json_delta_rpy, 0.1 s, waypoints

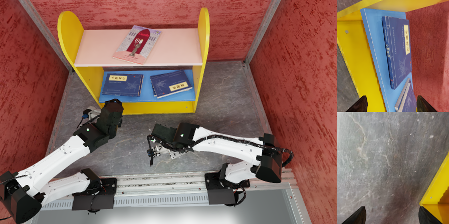R 141 -63 154, 31 10 -95, 89 32 32, 62. L 303 181 227, 88 7 -48, 48 -17 86, 59. Camera -125 -50 919, 49 0 -87, -4 -100 -2

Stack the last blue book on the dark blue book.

{"right": {"position": {"x": 0.2, "y": 0.4, "z": 0.0}, "rotation": {"roll": 0.1, "pitch": -0.2, "yaw": 0.2}}, "left": {"position": {"x": -0.1, "y": 0.5, "z": -0.3}, "rotation": {"roll": 0.3, "pitch": -0.1, "yaw": 0.1}}}
